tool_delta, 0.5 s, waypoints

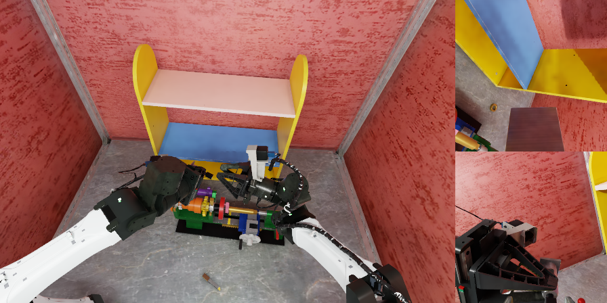R 3 514 378, -94 -19 29, 23 30 93, 36. L -59 540 394, 44 45 78, 34 -89 32, 17. Camera 882, 2 75 66, 100 -3 0

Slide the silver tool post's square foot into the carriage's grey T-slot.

R506503499496507498499 L512535485486503492483
